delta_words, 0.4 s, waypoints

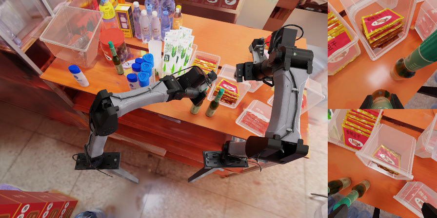R 336 553 436, -2 87 49, 100 0 4, 92. L 178 674 424, 61 71 35, 50 0 -87, 24. Camera 859, 0 89 45, 100 0 0

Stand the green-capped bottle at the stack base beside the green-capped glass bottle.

R right 0 L right 15 tipaway 3 cw 2 tipright 5 close 5
